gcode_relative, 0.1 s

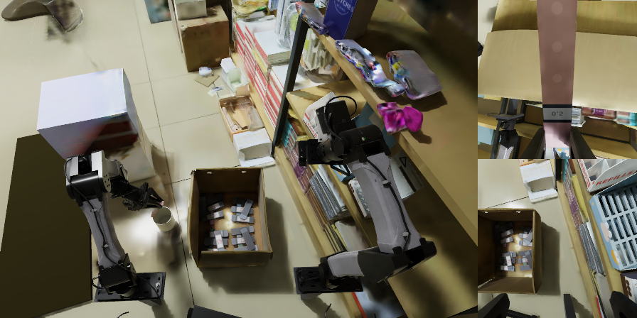R 282 -258 169, 48 0 -88, 0 -100 0, 92. L 317 277 -210, -12 -77 -62, 99 -8 -10, 21. Camera -161 -7 837, 55 -3 -84, -4 -100 1

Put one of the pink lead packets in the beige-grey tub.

T2 G91 G1 X-0.2 Y-0.7 Z-6.8 A0.2 B-0.1 C-0.2 S10.6
